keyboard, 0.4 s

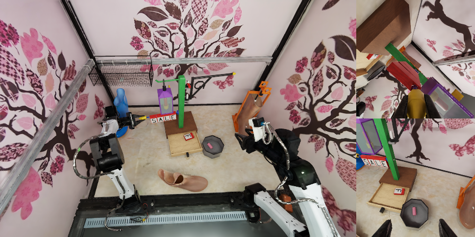R 296 550 366, -38 39 84, 91 0 42, 54. L -223 700 580, 81 30 50, -17 -71 69, 21. Camera 911, 0 77 64, 100 0 0

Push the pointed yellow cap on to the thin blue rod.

R> x1 L> x21
